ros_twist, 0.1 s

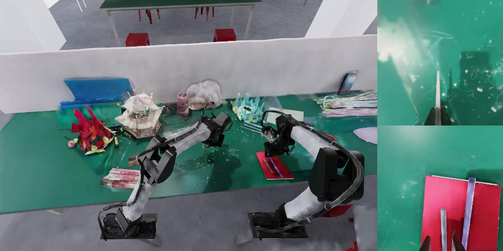R 303 -333 68, 10 7 -99, 23 -97 -4, 19. L 373 -61 78, 34 -16 -93, -38 -92 2, 3. Camera -117 60 825, 63 1 -78, 0 -100 -1

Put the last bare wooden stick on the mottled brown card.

right_twist: {linear: {x: 0.007, y: 0.000, z: 0.000}, angular: {x: 0.00, y: -0.07, z: -0.05}}
right_gripper: {position: 0.019}
left_twist: {linear: {x: -0.034, y: 0.113, z: -0.002}, angular: {x: 0.03, y: 0.00, z: -0.33}}
left_gripper: {position: 0.000}
